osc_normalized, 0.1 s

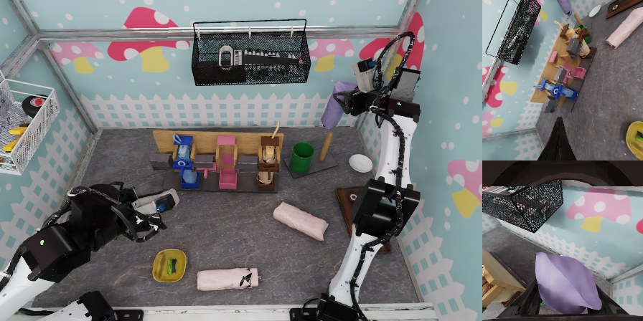R 567 -389 330, 80 47 -36, 51 -86 0, 56. L 239 131 291, 77 -44 -45, -61 -35 -71, 0. Camera -116 -70 882, 61 0 -79, -1 -100 0

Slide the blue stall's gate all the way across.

[0.000, 0.000, 0.000, 0.000, 0.000, 0.000, 0.65, 0.000, 0.000, 0.000, 0.000, 0.000, 0.000, 1.00]
